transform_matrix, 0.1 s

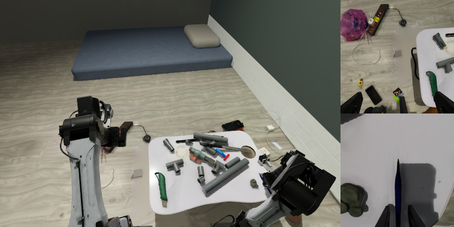R 195 -437 17, 7 2 -100, 17 -99 -1, 26. L 274 272 313, 48 -1 -88, -1 -100 1, 95. Camera -103 72 847, 69 -4 -72, -4 -100 2
right matrix: 0.983 0.172 0.070 0.195 0.171 -0.985 0.021 -0.437 0.073 -0.008 -0.997 0.017; gripper: 0.026
left matrix: 0.876 -0.009 0.481 0.274 -0.003 -1.000 -0.013 0.272 0.482 0.010 -0.876 0.313; gripper: 0.095

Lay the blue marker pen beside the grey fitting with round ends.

right matrix: 0.983 0.171 0.062 0.191 0.169 -0.985 0.029 -0.433 0.066 -0.018 -0.998 0.051
left matrix: 0.876 -0.009 0.482 0.274 -0.004 -1.000 -0.013 0.272 0.482 0.010 -0.876 0.313
